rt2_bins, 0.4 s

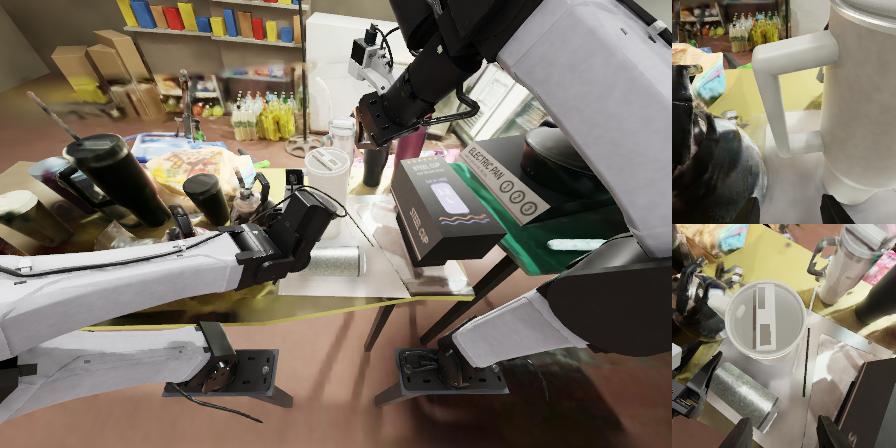R 303 -56 360, 52 34 -79, 57 -82 2, 42. L 290 93 183, 91 11 -40, 9 -99 -8, 39. Camera -80 9 567, 65 -1 -76, -1 -100 1

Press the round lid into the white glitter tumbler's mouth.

0 128 128 128 128 128 127 138 115 126 128 138 136 125 147
